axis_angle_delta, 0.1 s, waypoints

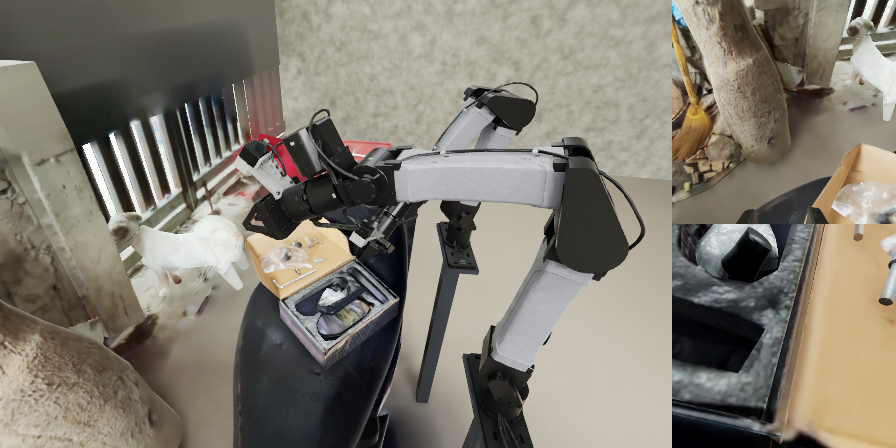R 269 -80 46, 54 51 -67, 81 -51 28, 14. L 434 96 276, 83 -25 -50, -30 -95 -2, 27. Camera 235 607 625, 9 -82 -56, -99 -11 0

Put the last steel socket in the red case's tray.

right position: -0.2 0.0 0.0; rotation: -0.09 0.22 -0.97 0.4; gripper: 0.0
left position: 0.0 0.0 0.0; rotation: -0.03 0.81 -0.58 0.4; gripper: 2.8
